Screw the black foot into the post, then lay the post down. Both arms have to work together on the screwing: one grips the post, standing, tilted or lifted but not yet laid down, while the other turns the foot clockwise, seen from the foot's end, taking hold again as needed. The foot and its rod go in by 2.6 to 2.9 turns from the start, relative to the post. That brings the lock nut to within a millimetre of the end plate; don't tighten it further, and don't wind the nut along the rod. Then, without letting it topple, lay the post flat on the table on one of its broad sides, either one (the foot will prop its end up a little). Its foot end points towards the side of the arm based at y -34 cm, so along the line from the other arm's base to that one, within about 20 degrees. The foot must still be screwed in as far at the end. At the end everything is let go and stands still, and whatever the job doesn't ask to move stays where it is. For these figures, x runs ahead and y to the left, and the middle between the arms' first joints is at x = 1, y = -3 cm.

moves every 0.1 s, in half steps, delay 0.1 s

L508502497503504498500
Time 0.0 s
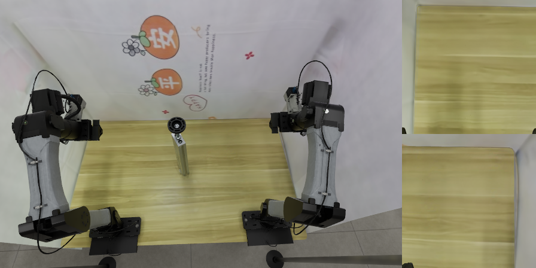C559 R576661358493588546600504507093 L401662348497588547600501504093

L514502495507508495500
L531502488517518490500
L546496482528528488500
L559494475533534484500
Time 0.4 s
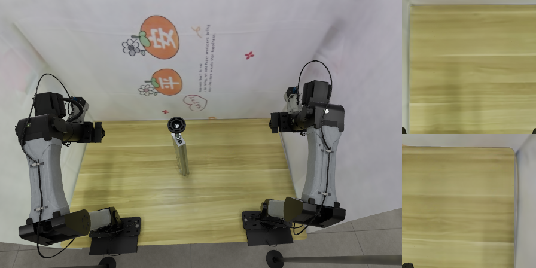C559 R576661358493588546600504507093 L405665347503586551600498497093

L564494476535536480500
L567498480534538478500
L569500480534540478500
L572498481534542478500
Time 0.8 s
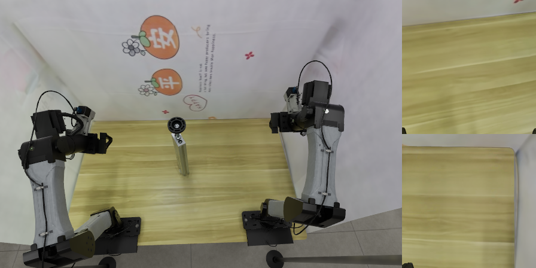C559 R576661358493588546600504507093 L413667343520575563598491480093

L577496480534542478500
L578496482535542477500
L578496479535542477500
L580496478533542477500
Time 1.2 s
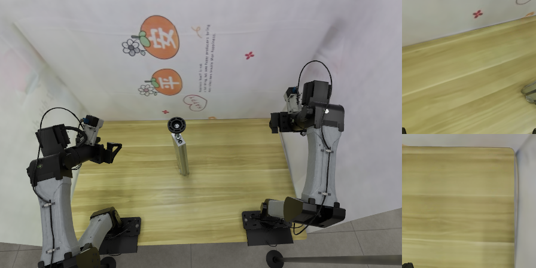C559 R576661358493588546600504507093 L423669341538561569591488461093

L583494478533542477500
L584494477533542477500
L586496473530542476500
L586498473527540476500
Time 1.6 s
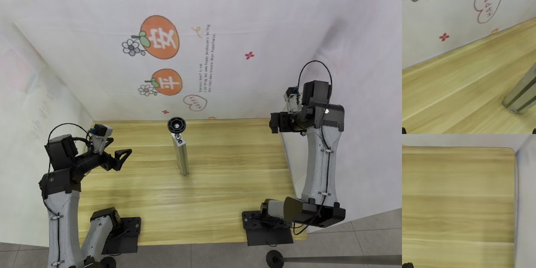C559 R576661358493588546600504507093 L434669339556543570580491441093

L585500471526540474500
L584504472521538475500
L578508472516536474500
L556504475508526480500
